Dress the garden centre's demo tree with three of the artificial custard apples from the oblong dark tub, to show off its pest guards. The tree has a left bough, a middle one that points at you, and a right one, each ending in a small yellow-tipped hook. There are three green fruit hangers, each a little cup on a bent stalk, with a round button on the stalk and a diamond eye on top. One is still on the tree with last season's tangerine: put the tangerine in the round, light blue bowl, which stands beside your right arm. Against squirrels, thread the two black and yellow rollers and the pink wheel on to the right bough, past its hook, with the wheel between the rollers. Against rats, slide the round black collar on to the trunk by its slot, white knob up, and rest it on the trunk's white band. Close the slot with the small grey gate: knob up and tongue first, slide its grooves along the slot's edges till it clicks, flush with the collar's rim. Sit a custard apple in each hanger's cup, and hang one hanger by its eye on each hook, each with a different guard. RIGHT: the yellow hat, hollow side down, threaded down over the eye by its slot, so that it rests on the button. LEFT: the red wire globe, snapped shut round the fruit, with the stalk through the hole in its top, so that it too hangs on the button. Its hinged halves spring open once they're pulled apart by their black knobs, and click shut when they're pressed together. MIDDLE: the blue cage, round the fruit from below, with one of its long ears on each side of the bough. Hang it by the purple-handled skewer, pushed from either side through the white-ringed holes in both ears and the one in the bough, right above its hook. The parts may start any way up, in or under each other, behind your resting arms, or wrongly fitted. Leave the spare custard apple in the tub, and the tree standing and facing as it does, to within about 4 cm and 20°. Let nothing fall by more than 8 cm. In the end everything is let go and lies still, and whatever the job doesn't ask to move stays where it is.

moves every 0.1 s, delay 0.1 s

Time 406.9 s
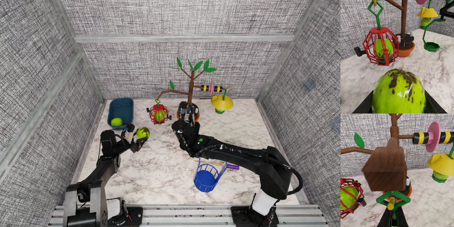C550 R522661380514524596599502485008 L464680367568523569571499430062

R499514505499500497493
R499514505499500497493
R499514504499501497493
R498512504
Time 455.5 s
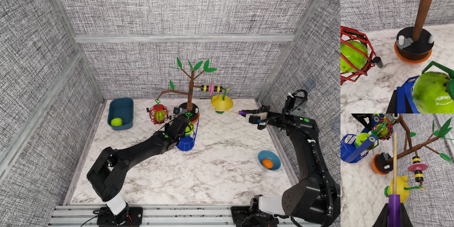C550 R581645371431539561509421561016 L507680383512555583599499486004

L504486506
L503485502
L501488499
L499490497498500502497
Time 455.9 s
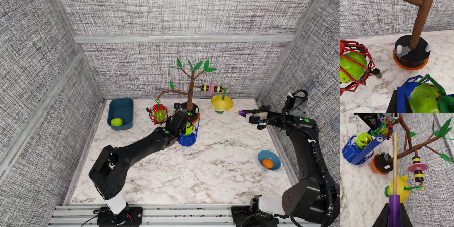C550 R581645371431539561509421561016 L508675386514553584599497486004

L498489496498500502497
L498486496498500502497
L498483496
L498481495
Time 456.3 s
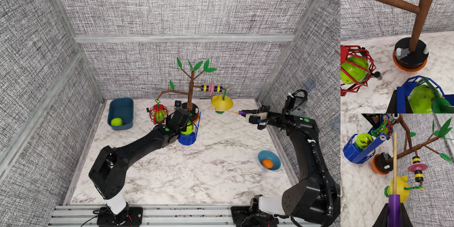C550 R581645371431539561509421561016 L509670386514553583599497485004

L498481495
L497481494
L497480494
L497480493
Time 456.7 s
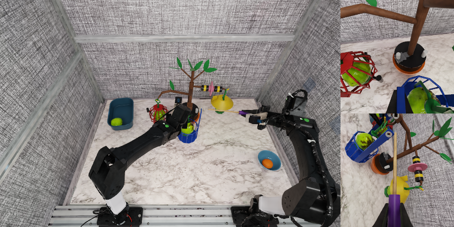C550 R581645371431539561509421561016 L509665386514553583599498485004

L497483493
L497485493
L498487493
L498487493
